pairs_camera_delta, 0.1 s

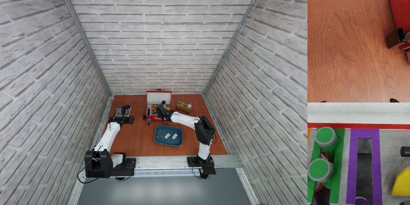R 83 91 939, -1 -10 99, 100 2 1, 23. L -204 141 859, 16 8 98, 98 9 -17, 56. Camera 906, 0 -63 -77

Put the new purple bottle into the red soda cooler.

R: position x=+3 y=-8 z=-5 rotation rx=+1.0 ry=+1.4 rz=+0.1 grip=-23 | L: position x=+0 y=+0 z=+0 rotation rx=+0.1 ry=+0.1 rz=+0.0 grip=+1
